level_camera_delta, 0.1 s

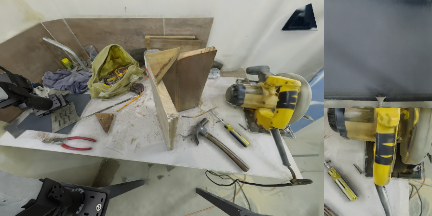R 384 143 125, 4 89 46, 99 1 -11, 93. L -571 435 299, -26 88 40, 83 0 56, 83. Camera 457, -5 84 54, 100 6 0

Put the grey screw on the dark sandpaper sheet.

R500500500500500500501 L504453494499500499510
